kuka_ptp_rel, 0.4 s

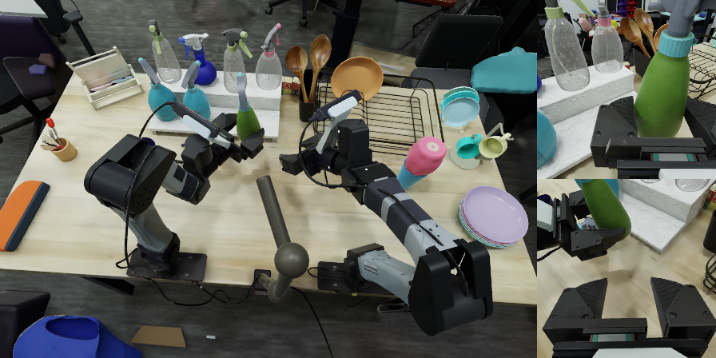R joints 19 60 35 -9 -26 -7, 291 -62 174, 56 66 -50, 69 -70 -16, 66. L joints -20 94 19 74 14 1, 377 61 163, 83 -56 -3, -56 -83 -1, 66. Camera -186 -20 849, 49 2 -87, 7 -100 1

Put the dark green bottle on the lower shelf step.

R: PTP_REL {A1 5.78, A2 -16.43, A3 -8.25, A4 -9.75, A5 34.67, A6 14.63}
R: GRIP(92.5)
L: PTP_REL {A1 -5.59, A2 12.52, A3 12.73, A4 2.01, A5 -29.94, A6 -1.51}
L: GRIP(25.6)
